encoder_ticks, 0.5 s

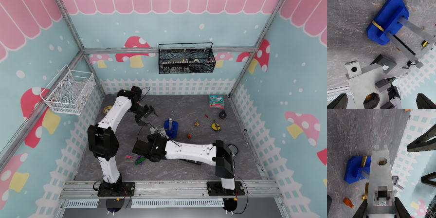R joints 76 113 99 -57 53 -37, 236 81 182, 81 -1 -58, 56 24 79, 31. L joints -15 107 104 -79 36 -46, 337 114 197, -6 -60 -80, 50 -71 49, 84. Camera -125 46 876, 63 -1 -78, -1 -100 0
2911,3337,3171,1401,2648,1628,31,1878,3270,3227,1150,2462,1521,84

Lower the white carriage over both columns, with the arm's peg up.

2876,3286,3164,1448,2644,1820,17,1947,3254,3258,1206,2545,1586,85
